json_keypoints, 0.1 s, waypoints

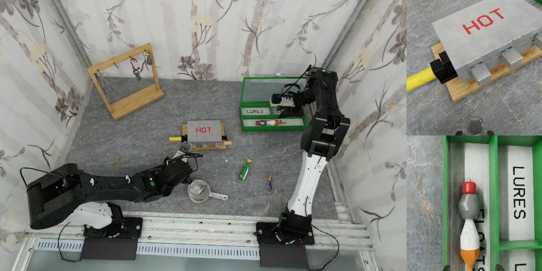R 472 -331 107, 10 47 -88, 99 6 14, 32. L 243 67 98, 82 -26 -50, -38 -91 -16, 18. Camera -149 -6 903, 53 0 -85, 3 -100 1
{"right": {"points": [460.2, -387.7, 211.7, 446.3, -332.5, 102.9, 497.8, -329.4, 110.4]}, "left": {"points": [144.0, 98.9, 157.9, 235.6, 50.1, 94.6, 250.2, 84.8, 100.5]}}

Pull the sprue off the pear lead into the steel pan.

{"right": {"points": [460.2, -386.9, 212.3, 447.0, -332.2, 103.2, 497.7, -329.1, 110.8]}, "left": {"points": [123.2, 89.2, 161.3, 211.3, 38.3, 96.9, 220.5, 56.0, 98.6]}}
